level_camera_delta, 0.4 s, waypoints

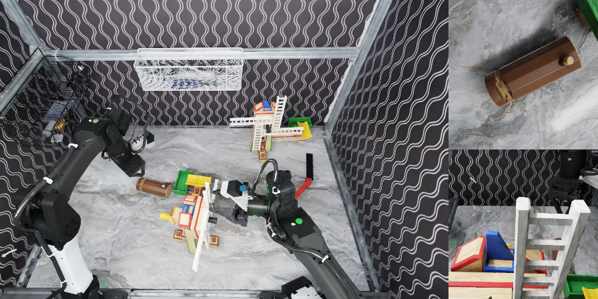R -30 625 311, -96 19 20, 19 -10 98, 46. L -318 731 493, 14 98 13, 74 -1 -67, 66. Camera 914, -1 79 62, 100 1 0

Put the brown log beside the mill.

R500500500500500500501 L489538520500569486501
